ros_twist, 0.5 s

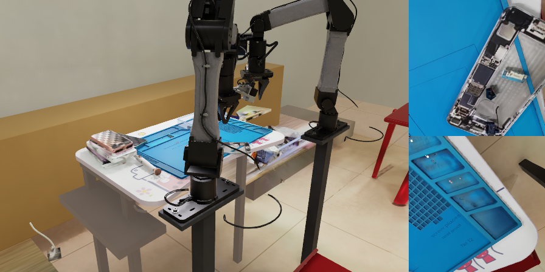R 203 -155 127, -1 -1 -100, -62 -79 1, 26. L 181 39 100, 4 -3 -100, -94 34 -5, 26. Camera -497 808 473, 65 -65 -39, -71 -70 0

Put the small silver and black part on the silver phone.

right_twist: {linear: {x: 0.000, y: 0.000, z: 0.000}, angular: {x: 0.00, y: 0.00, z: 0.00}}
right_gripper: {position: 0.026}
left_twist: {linear: {x: 0.000, y: -0.001, z: 0.005}, angular: {x: -0.01, y: 0.00, z: 0.00}}
left_gripper: {position: 0.026}
